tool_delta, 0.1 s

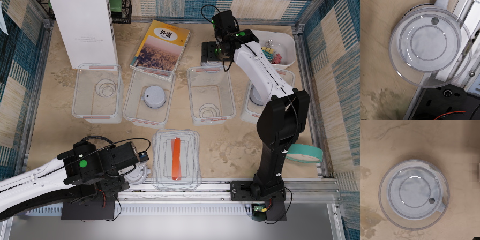R 162 744 489, -1 90 44, 100 0 1, 87. L -181 741 56, 3 100 1, 38 0 -92, 87. Camera 877, 2 96 30, 100 -3 0

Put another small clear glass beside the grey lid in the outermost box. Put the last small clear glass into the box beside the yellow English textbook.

R500500500500500500499 L490506509499496502501
